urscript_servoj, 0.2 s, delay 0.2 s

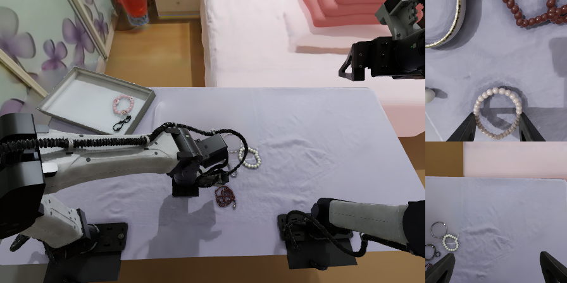R joints -12 77 99 -83 -5 -11, 281 -356 309, 50 -2 -87, 0 -100 2, 94. L joints -65 103 63 -54 0 25, 126 48 20, -2 6 -100, -100 -1 2, 46. Camera -32 -6 617, 45 -5 -89, -5 -100 3
servoj([-0.2161, 1.3448, 1.7297, -1.4438, -0.0923, -0.1936]) # right
rq_move(0) # right
servoj([-1.1262, 1.7985, 1.1035, -0.9380, -0.0020, 0.4369]) # left
rq_move(132) # left

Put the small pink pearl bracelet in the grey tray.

servoj([-0.7954, 1.6182, 1.1867, -1.1593, -0.0030, 0.6361]) # left
rq_move(254) # left
